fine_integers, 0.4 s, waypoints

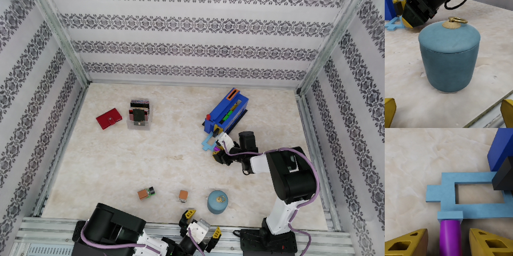R 354 -123 23, 45 65 -61, 82 -57 0, 34. L 51 -72 49, 81 -51 -30, -53 -85 0, 92. Camera -121 -27 954, 53 2 -85, 5 -100 1
35406,-12330,2304,-22222,-11605,-10928,3362,5135,-7178,4921,22032,-6389,16249,9199

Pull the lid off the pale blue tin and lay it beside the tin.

31099,-14701,8169,-23208,-9609,-8874,4427,5136,-7178,4929,22031,-6388,16248,9216
